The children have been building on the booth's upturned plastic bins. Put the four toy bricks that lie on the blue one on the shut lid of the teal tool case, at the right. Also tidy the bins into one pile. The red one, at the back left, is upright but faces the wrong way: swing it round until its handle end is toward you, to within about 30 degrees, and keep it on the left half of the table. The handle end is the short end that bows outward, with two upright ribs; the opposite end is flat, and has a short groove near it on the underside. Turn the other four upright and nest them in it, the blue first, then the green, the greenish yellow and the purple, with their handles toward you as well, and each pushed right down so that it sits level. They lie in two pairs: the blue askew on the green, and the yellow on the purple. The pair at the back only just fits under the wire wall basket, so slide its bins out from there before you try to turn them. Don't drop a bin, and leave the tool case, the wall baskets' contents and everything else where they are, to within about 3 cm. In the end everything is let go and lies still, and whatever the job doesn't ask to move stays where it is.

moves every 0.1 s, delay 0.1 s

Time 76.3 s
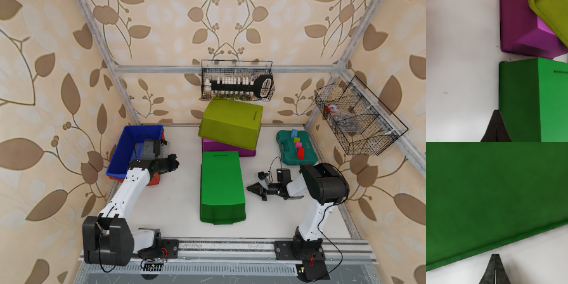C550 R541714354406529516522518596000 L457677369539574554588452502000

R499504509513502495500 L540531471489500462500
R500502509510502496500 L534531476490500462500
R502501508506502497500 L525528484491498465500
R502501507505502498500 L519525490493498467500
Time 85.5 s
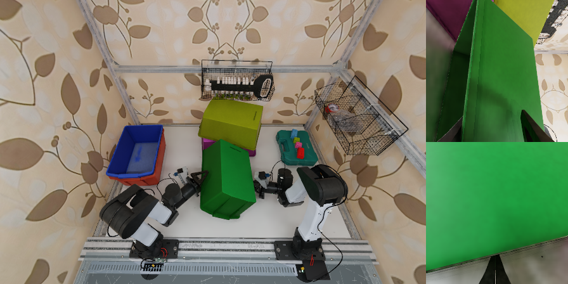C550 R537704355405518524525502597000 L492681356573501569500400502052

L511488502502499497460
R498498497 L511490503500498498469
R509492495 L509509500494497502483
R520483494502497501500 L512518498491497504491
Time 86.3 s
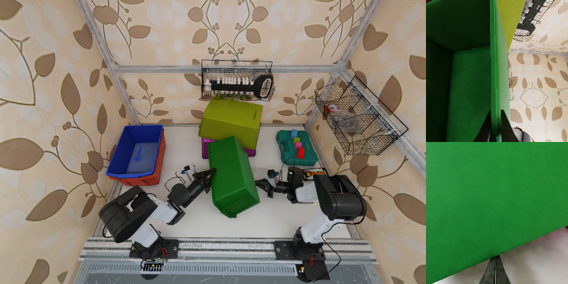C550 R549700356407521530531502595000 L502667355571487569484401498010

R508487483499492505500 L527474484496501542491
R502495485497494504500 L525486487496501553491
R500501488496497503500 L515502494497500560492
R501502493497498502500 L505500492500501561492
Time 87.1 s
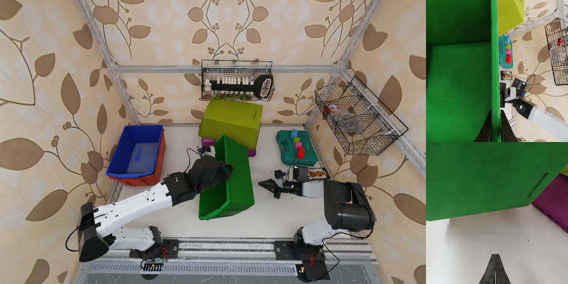C550 R552695351404518523523501597000 L516649345563549561565424494009

L444486508517505558492
L432487514520505559492
L421487523519503554492
L415485531517501550492
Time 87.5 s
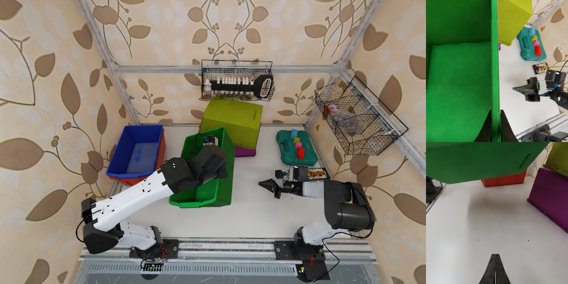C550 R552695351404518523523502597000 L506643345541566564591464479009

L414481540514497542492
L417476541512497535492
L422478542509496527492
L426481542507496522492
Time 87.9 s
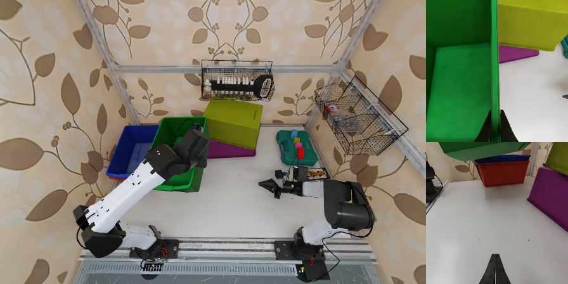C550 R552695351404518522523502597000 L483639358516569571598497481009

L431487540503496516492
L436490539502496512492
L441491540501496509492
L443492541501496507492
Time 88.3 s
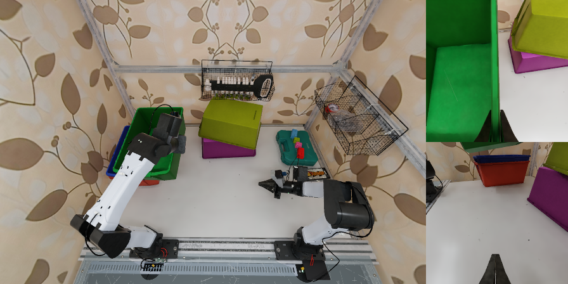C550 R552695351404518522523502597000 L459638371500571571599508492009

L444491543502497506492
L443491544503497506492
L446493541503498506492
L450495539503499506492
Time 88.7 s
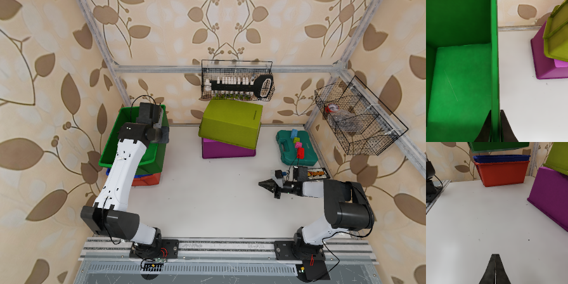C550 R552695351404518522523502597000 L440641383493575566600508501009

L462494532504501505492
L471491526505502505492
L483486517507503506492
L491481512508503506492
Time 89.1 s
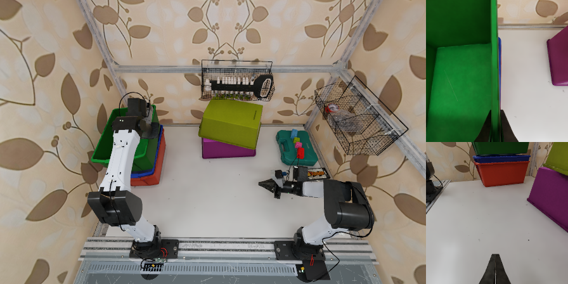C550 R552695351404518523523502597000 L428646391491578562600508504009

L494479510508502506492
L493479509508502506492
L493480508508501506492
L492481508507501506492
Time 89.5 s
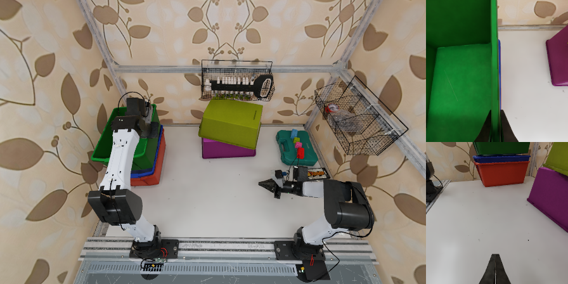C550 R552695351404518523523502597000 L428645392492578563600508502009

L492482507507500505492
L493486505506499505492
L494492503503499503492
L496497500
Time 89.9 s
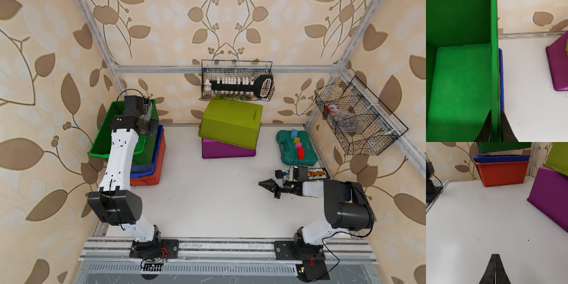C550 R552695351404518523523502597000 L427641394491573567599511501009

L498499498
L499500498
L500502498
L500502498
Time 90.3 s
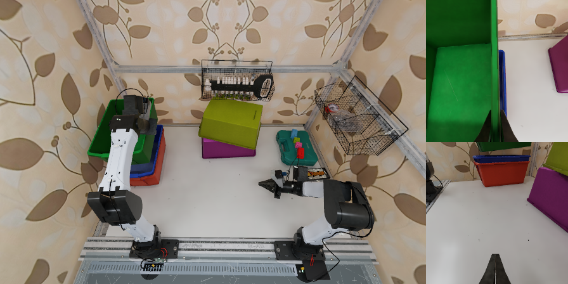C550 R552695351404518523523502597000 L426640394489573568599513502009

L500502498
L500502498
L501502498
L501502499
L501501499
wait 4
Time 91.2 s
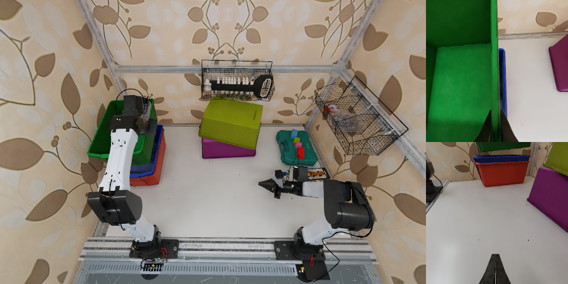C550 R552695351404518523523502597000 L426641394489573567599513502009

hold
L502504499499500501492
L503508498497500502492
L503513497495500502492
L502517496493500503492
L502526497494500503492
L502535498495500502492
L502545499495500502492
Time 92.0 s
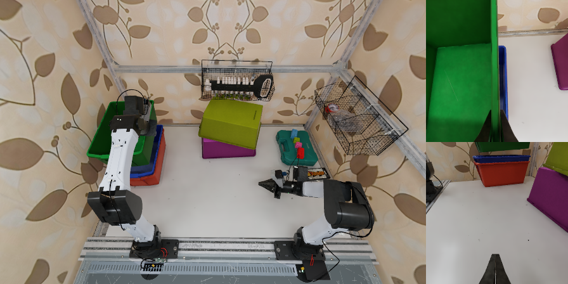C550 R552695351404518523523502597000 L426644393488575565599514502009

L502544498
L502541501
L502539505506500502492
L501536506507500502492
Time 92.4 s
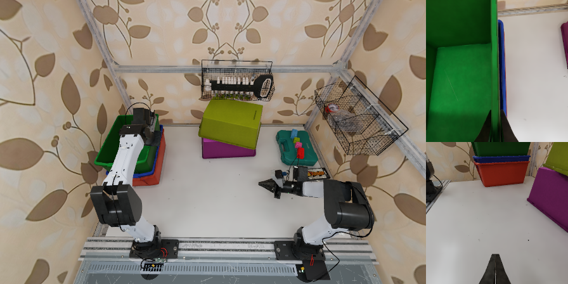C550 R552695351404518523523502597000 L426662392488580558599514500009

L500534506506499502492
L500526504505499501492
L500521503505499501492
L498509505505499501492
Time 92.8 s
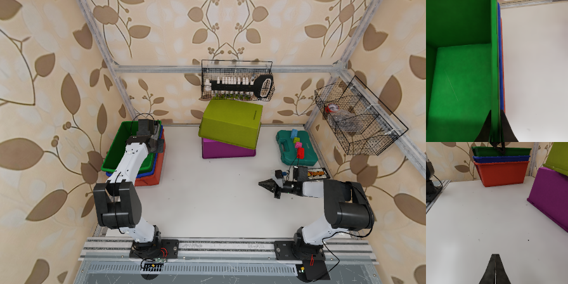C550 R552695351404518523523502597000 L426674393488579560599515500009

L496501507504500501492
L493501511
L491502517502502501492
L488502522502503501492
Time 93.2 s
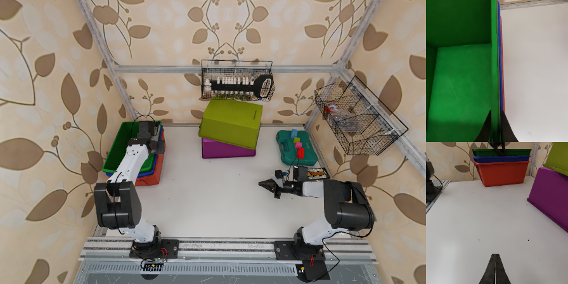C550 R552695351404518523523502597000 L426675394488578561599515500009

L486503525502504501492
L489504522502505502492
L491504519502505501492
L495504514501504501492
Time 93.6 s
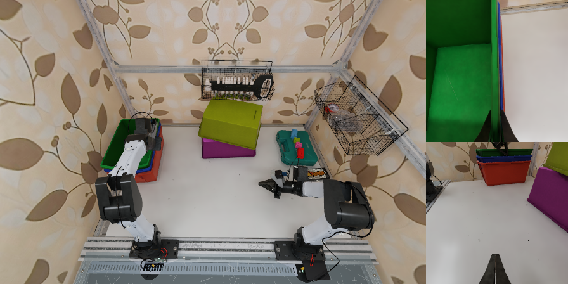C550 R552695351404518523523502597000 L422675399489578562599514499009

L498504511501504501492
L500505509501503501492
L501505507501503501492
L501505507501503501492
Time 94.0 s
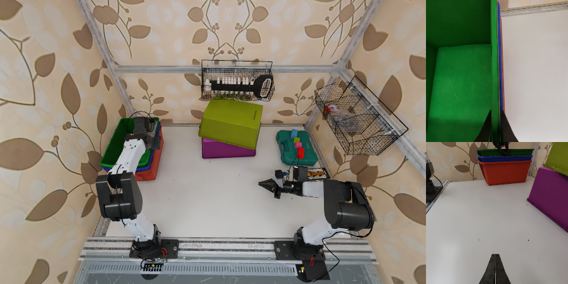C550 R552695351404518523523502597000 L421675400489578562599515499009

L500504507501503501492
L501504507501503501492
L501504506
L502504504
L502505501
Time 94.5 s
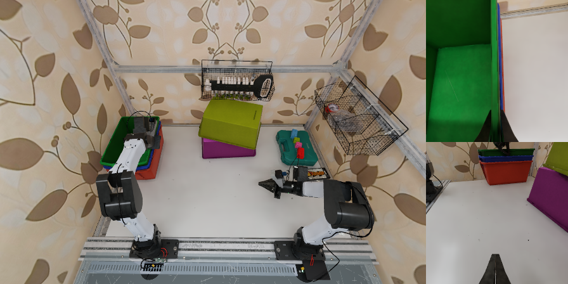C550 R552695351404518523523502597000 L421675402490577563599516497009

L502505499
L502505498
L502505498
L502505498
L502504498
L502504498
L502504498
L501504498
R501499515492504503500 L501504497498499499535
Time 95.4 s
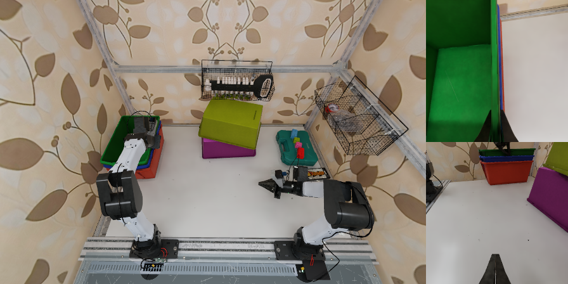C550 R552695351404518523523502597000 L421675403490576564599516496009

R502498531483508505500 L501504497498499499535
R505497557476514508500 L501492492500499499524
R507494578472519509500 L502481484501499498500
R510492591465523512500 L504458478505500497500
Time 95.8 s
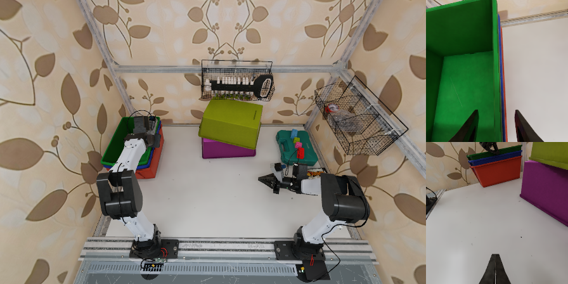C550 R554696361405517528531521593000 L420674405489574567598518496042

R512490595459526515500 L507436473509500496500
R516492593454527518500 L528451485505500484500
R518496590449528521500 L549477500500499472500
R519504583447527523500 L566514513492499460500
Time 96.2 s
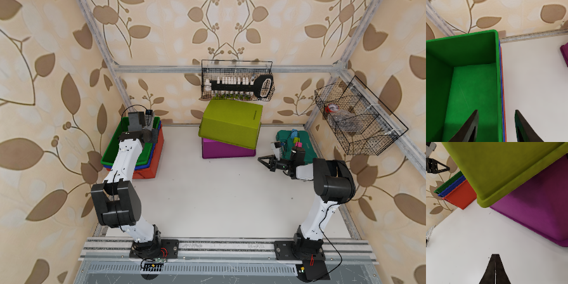C550 R558695391411519542545559567000 L423658404493566575599515496042

R520511577446526524500 L577542518484499454500
R516519567447524524500 L574553524481498450500
R513525560449521523500 L569546529483496449500
R506529543456517519500 L561538535486494449500
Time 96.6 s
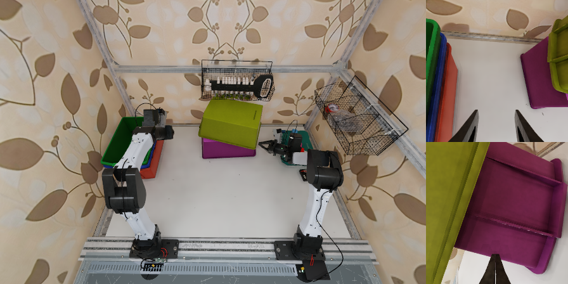C550 R564696416418522552538590521000 L445670412521571568597477494042

R501532531463513514500 L557534539488494449500
R499525514475509509500 L551535542489495450500
R497516506485505504500 L546536543489496451500
R496508502493503502500 L541536542489498452500
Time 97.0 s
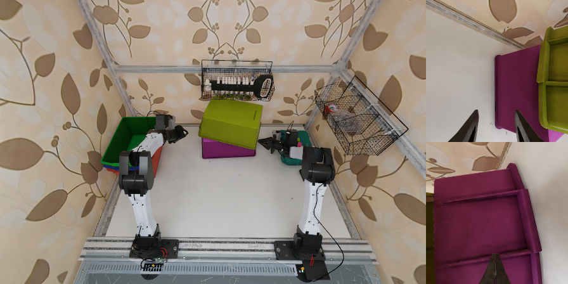C550 R566704425421529554524596484000 L460687426548562562577437504042

R496503502 L539533541490500453500
R496501503 L536526536491502456500
R496501503 L533520533492503459500
R497501503 L527508524493504466500
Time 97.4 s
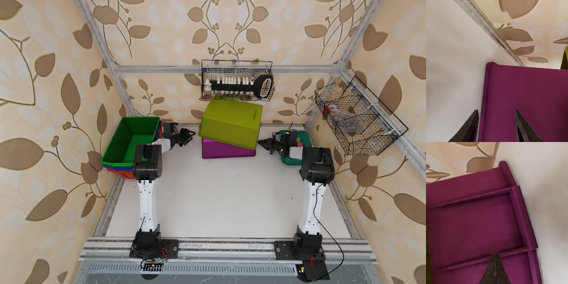C550 R565705425421531554522595478000 L469705440568543559545412511042

R498500503 L522500517494505472500
R500500503 L516492507495504481500
R501499502 L511489502495503487500
R501498502 L508492498494502492500
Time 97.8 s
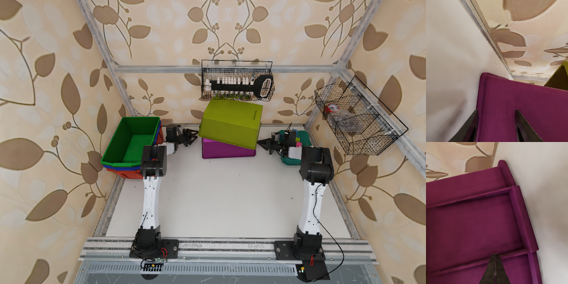C550 R564705425422531554523595478000 L474709446577527557525404511042

R500498501 L506496497494502495500
L506501496493502496500
L505502496493501496500
L505503497493501497500
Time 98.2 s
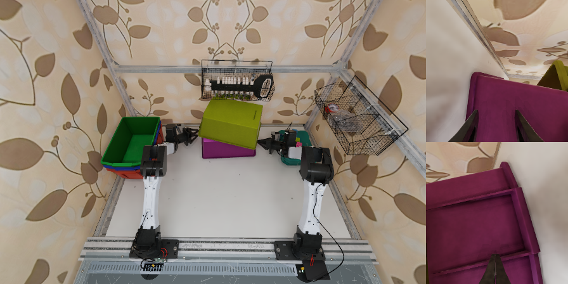C550 R565705426422530554523595480000 L475706446579523557521403510042

L503504497494501498500
L501503498496500499500
L500504499
L499504499
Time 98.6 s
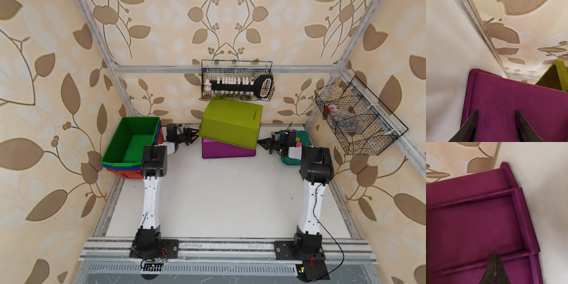C550 R565705426422530554523595480000 L476705446580523555518403514042

L499503499
L499503500
L499502500
L499502500
L499502500
L499502500
L499502500
L499502500
L499502500
L499502500
L499502500
R491502498 L508499499500500501460
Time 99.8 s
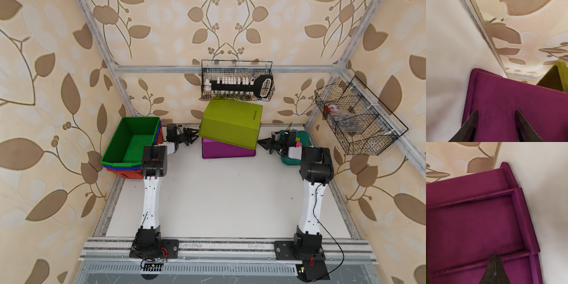C550 R565705426422530554523595480000 L476706446580524555518403515042

R482503497 L517496498500500501460
R476504497 L523496498500501500480
R474506497 L526496499
R482505498 L521494500
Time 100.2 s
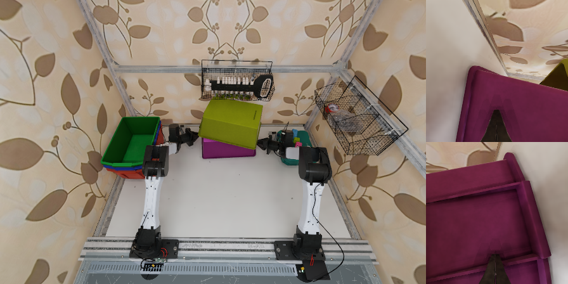C550 R560705426422530554524595481000 L479707445580525555519403516000

R482505496 L520494500
R481505493 L520494501
R482506490497498501500 L519493502
R480505486497497501500 L520493504501503499500
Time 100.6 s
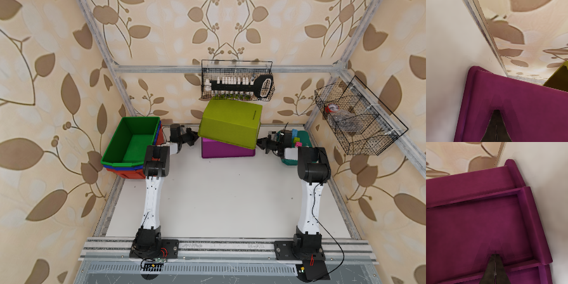C550 R560705427424530558524595482000 L480707446578526557520403517000

R479505483497496502500 L520493506501504499500
R477504479496496502500 L521494508500504499500
R476502477496495502500 L521494509500505498500
R474498475496495502500 L522495509500505498500
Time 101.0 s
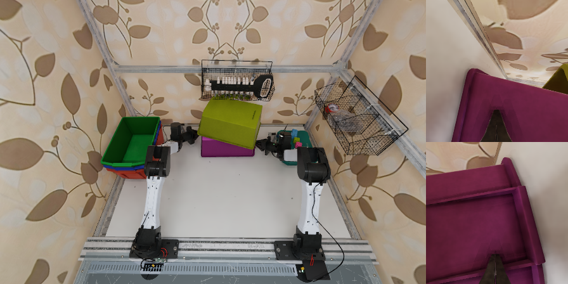C550 R559707426425530559525595482000 L480706450577525559520403516000

R473494476497495502500 L523496508499505498500
R472491476497495503500 L524497507498506498500
R472490477498494503500 L525498506498506498500
R473490478498494503500 L526499504498506498500
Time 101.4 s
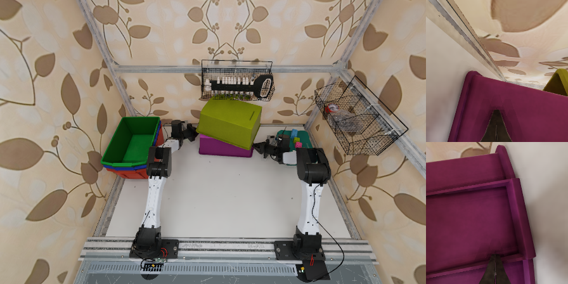C550 R557709422425532558525595480000 L480706456576524560520403514000

R474489479499495502500 L527500501497507498500
R476488481499495502500 L527500499497507498500
R478488484499495502500 L527500496497507498500
R481487487500496503500 L527501493497507498500
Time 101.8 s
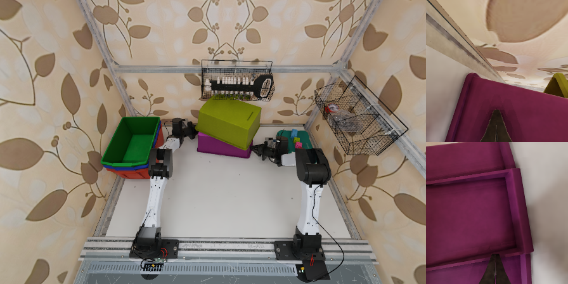C550 R554709418425533557525595479000 L480705460576524561520403514000

R483487489500496503500 L527501491497507498500
R484487489500496502500 L526501490497507498500
R485487490500496502500 L526501490497508498500
R495486487500496502500 L516500493497508498500
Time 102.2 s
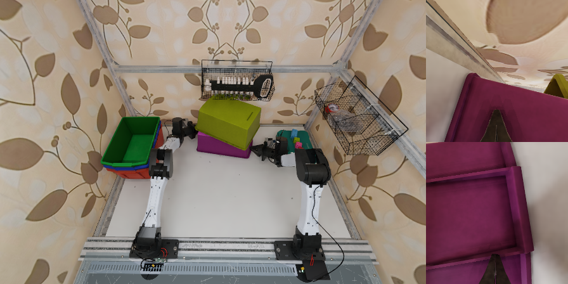C550 R553709418425532557525595479000 L480705460576524561520403515000

R506485485500496502500 L505499495498507498500
R514485487501496502500 L500499495498507498500
R521487490501497501500 L495498496499506498500
R521490495 L494498497500505499500
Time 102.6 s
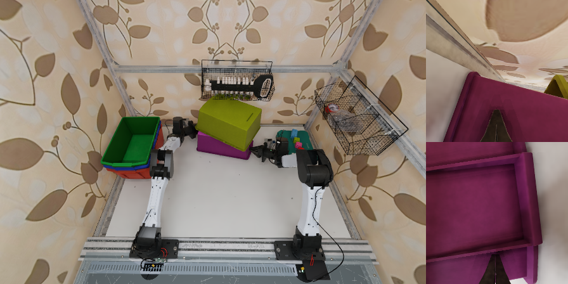C550 R552707413422532553524595479000 L482705460578525558519403516000

R519494498 L493499498500503499500
R515496499 L492498499
R513497500 L491499499
R512496501 L491498499
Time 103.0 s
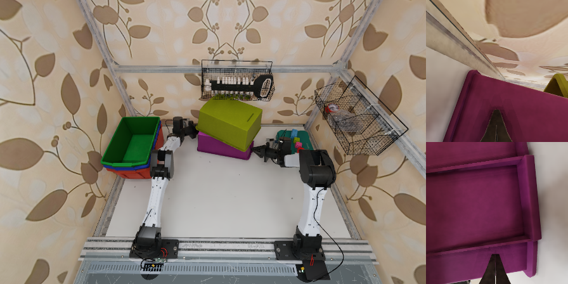C550 R554706412421531552524595479000 L482705460579525556519403516000

R512496501 L491498499
R510496501 L492499500
R508497502 L492499501
R504499501 L492499503
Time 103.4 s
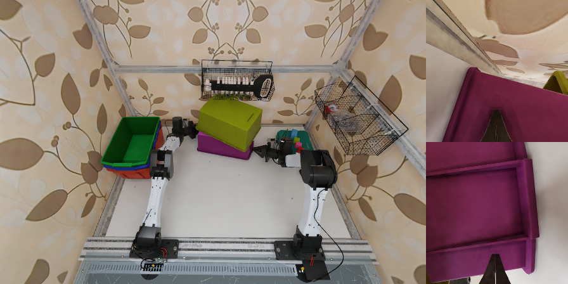C550 R556705412421531553524595480000 L482705459581524554518403516000

L494499503
L496499503
L497499502
L497499502
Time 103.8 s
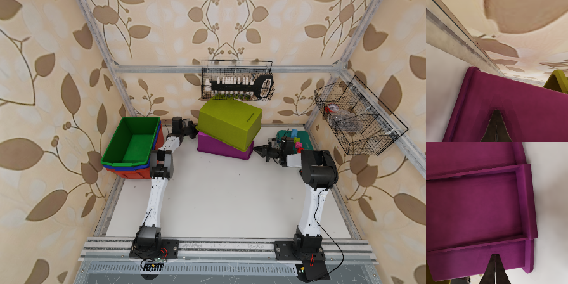C550 R557705412422531554524595480000 L482705459581524554518403515000

L497500502
L498500502
L497500502
L497500502
L498499502
L498499502
L498499502
L498499501
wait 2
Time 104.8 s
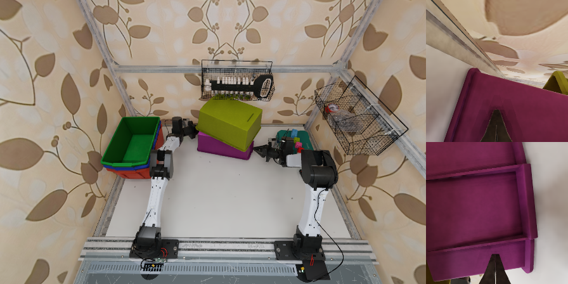C550 R557705412422531554524595480000 L482705459580524554519403516000

hold
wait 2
R508496508501501501500
R516492515502501501500
R520489539502503502500
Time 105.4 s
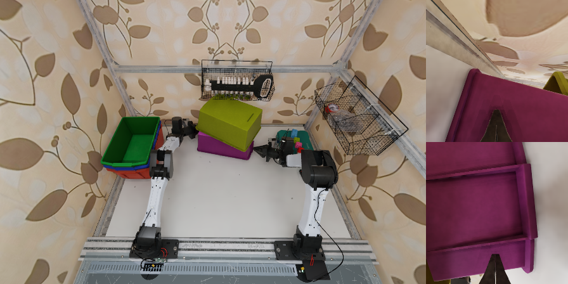C550 R557704413422531554524595480000 L481705459580524555519403516000

R521488561502504502500
R516497573499505503500 L501498500
R512511570494506504500
R511521565490507504500 L501498500
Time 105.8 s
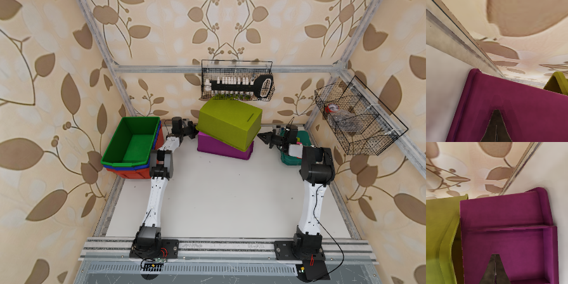C550 R564695430423524559522597489000 L481705459580524555519403516000

R510524563489509504500
R505528557489509503500
R498533550489508502500
R484540537490505501500
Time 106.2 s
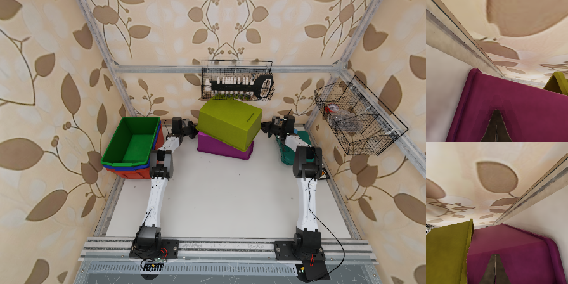C550 R567694454426522564518598488000 L481705459580524555519403516000

R472546526490503500500
R465550514490500499500
R465548509491499498500
R475539502492500499500 L502498500
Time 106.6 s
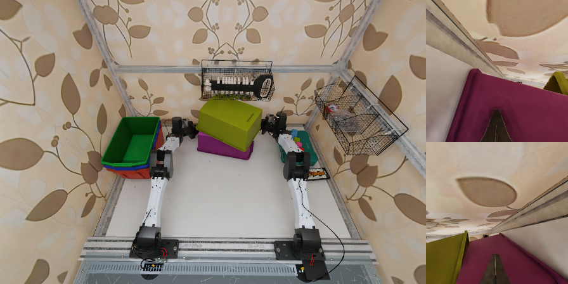C550 R559700463426523563518597486000 L481705459580524555519403516000

R485532497493502499500 L503498499
R492528494493503499500 L505498499
R493514494496503499500 L505499499
R489489495 L504496496500501500500
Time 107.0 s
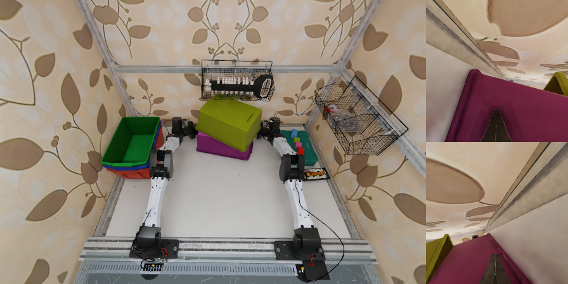C550 R555711461426529561519596477000 L481706459580524555519403516000

R488481493504499500500 L504495493500502500500
R487480486504496501500 L505492488500504500500
R487479482505494501500 L506485483502506500500
R486480474505491501500 L507477478504509500500
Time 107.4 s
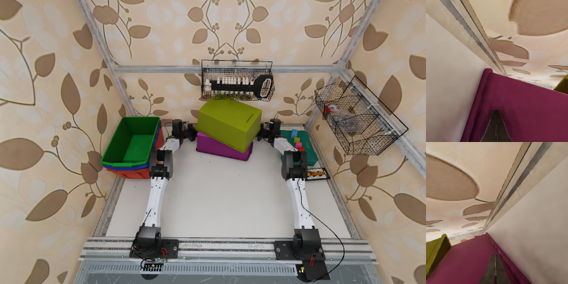C550 R556712458428531562520595475000 L481711457580527554519404520000

R486481468505489501500 L508473473505512499500
R486483461506487501500 L508473468506515499500
R485484456506486502500 L509475463506517498500
R485486451506484502500 L509478459506519498500
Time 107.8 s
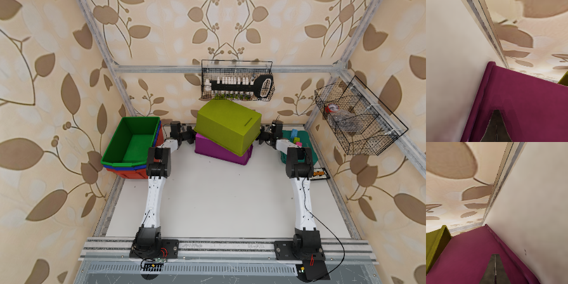C550 R555710448425532558521595475000 L480710450582528549521404520000

R485487448506484502500 L509479456505519498500
R485488447506483502500 L508480455505520498500
R485489446506483502500 L507481453504521498500
R485489446506483502500 L507483454503520498500
